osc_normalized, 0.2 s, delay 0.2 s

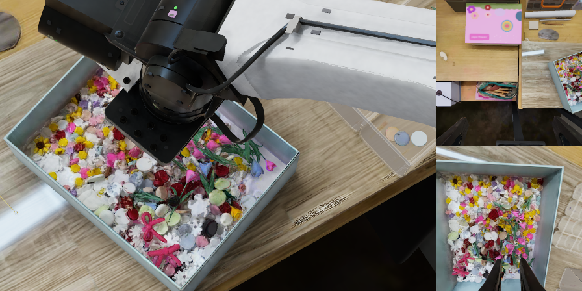R 324 -25 89, 20 4 -98, 37 -93 4, 22. L 273 278 312, 46 2 -89, 2 -100 -1, 95. Camera 58 74 844, 27 -15 -95, -50 -87 0

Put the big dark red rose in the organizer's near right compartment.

[0.011, 0.010, -0.076, 0.002, -0.001, -0.006, 0.54, 0.000, 0.000, 0.000, 0.000, 0.000, 0.000, -1.00]
